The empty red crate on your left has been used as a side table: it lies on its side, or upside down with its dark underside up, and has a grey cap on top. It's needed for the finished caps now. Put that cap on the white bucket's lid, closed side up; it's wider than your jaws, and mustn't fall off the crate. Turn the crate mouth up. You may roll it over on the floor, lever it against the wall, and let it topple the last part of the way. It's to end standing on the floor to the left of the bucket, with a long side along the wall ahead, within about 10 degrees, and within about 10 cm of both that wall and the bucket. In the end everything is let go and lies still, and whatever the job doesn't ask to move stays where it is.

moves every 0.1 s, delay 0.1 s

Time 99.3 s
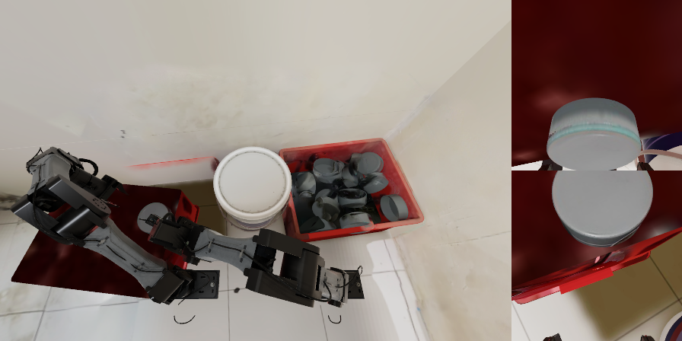C563 R427673278445580526543500590051 L371676307527595488544499590051

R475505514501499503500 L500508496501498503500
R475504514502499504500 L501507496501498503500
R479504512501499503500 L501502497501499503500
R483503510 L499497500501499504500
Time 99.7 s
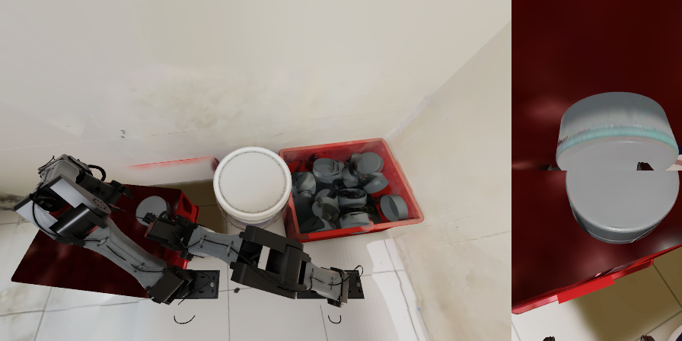C563 R422678280445579526542500591051 L373683305529595486543500590051

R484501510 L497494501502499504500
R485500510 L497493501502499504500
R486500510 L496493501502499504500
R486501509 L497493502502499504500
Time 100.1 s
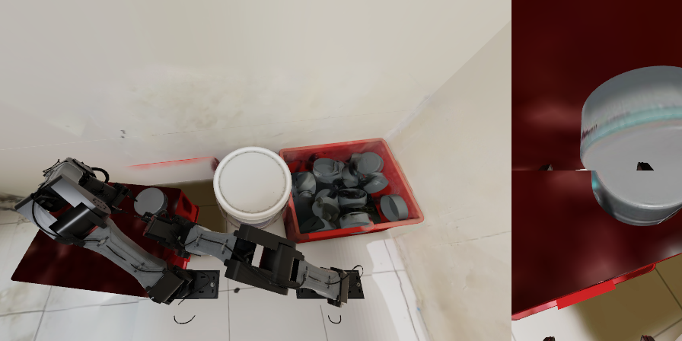C563 R419680281445579526542500591051 L374685304529595486543500590051

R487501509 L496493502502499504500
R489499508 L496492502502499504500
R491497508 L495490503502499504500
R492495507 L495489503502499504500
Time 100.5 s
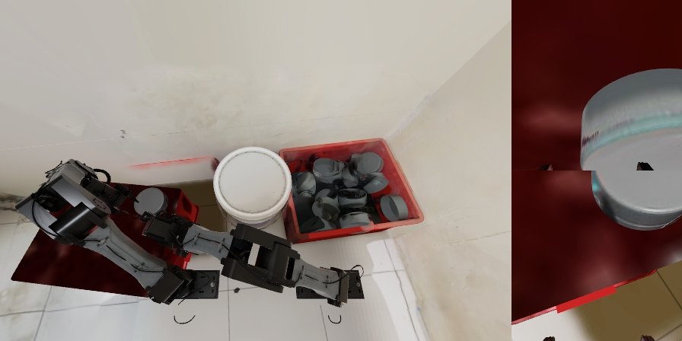C563 R417682282444579526542500591051 L375687303529595486543500590051

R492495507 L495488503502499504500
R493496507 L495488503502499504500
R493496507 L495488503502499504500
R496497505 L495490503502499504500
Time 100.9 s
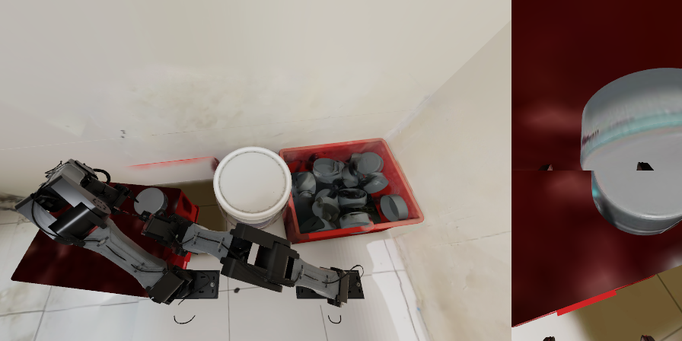C563 R416681283444578526542500591051 L375686303529595487543500590051

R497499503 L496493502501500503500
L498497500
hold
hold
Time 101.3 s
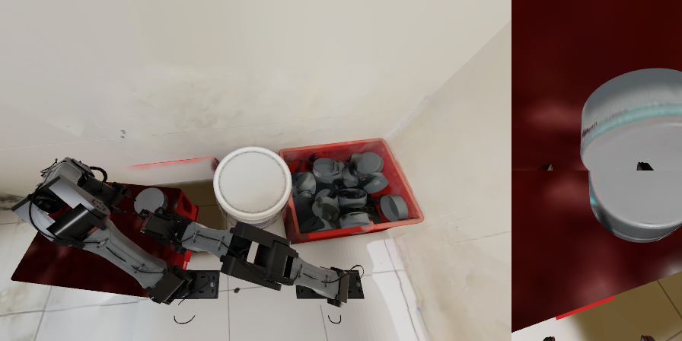C563 R415681284443578526542500591051 L373684304526596488542500591051

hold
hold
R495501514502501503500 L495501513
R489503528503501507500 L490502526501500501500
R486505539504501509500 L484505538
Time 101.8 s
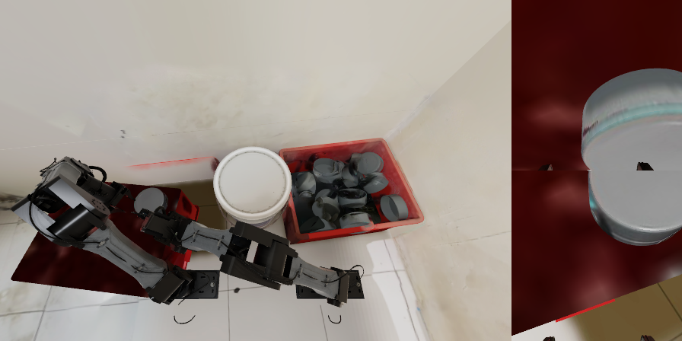C563 R413681286441576527542500591051 L372682306524596489542500591051

R487506541505500509500 L488514539
R486514533504499507500 L495530531
R485521523503498505500 L498540523
R489518511502497503500 L502534512499499497500
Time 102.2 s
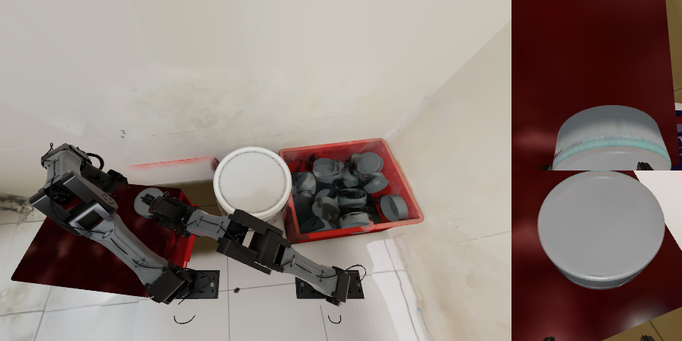C563 R409684300435569532544500590051 L366683317521597490543500591051

R492520503 L504533507
R491516501 L504531505
R490515502 L508534501499500497500
R493516501 L513537497496500495500
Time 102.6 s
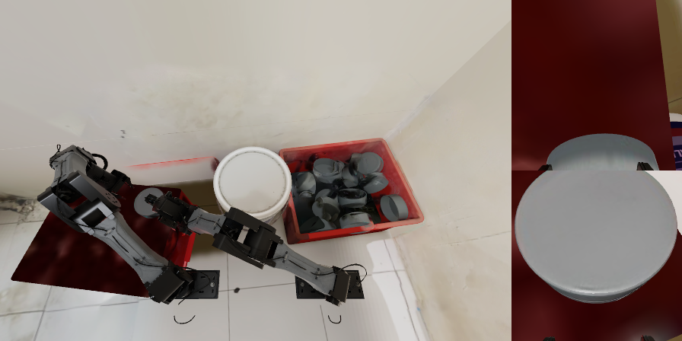C563 R406692302433568531542500591051 L365689320519598492542499591051

R496509500 L514536496496500494500
R497502500 L512533497496500495500
R497497500 L512531497497501495500
R497496500 L511528497497501495500
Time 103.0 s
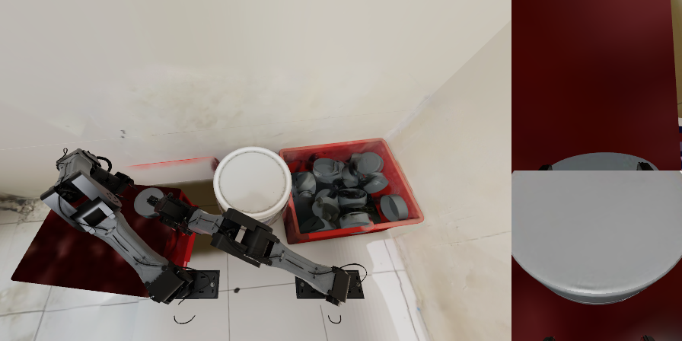C563 R406696302434568531542500591051 L365694319520598492541499591051

R497497500 L512528497497501495500
R498497500 L511529497497501495500
R498498500 L512530496497501495500
L512528496497501494500
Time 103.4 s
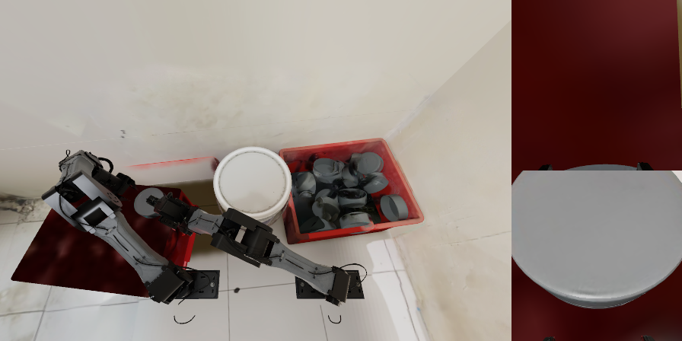C563 R405695302433567531542500591051 L365696320519598492541499591051

L512525496496501494500
L511522497497501495500
L509520499498501496500
L509517499498501496500
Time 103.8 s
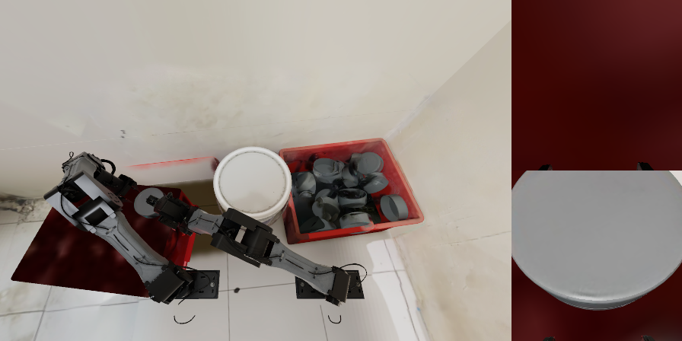C563 R405695303433567531542500591051 L366698319520598491541500591051

L510517498498501496500
L508515499498501496500
L506510499
L505510500
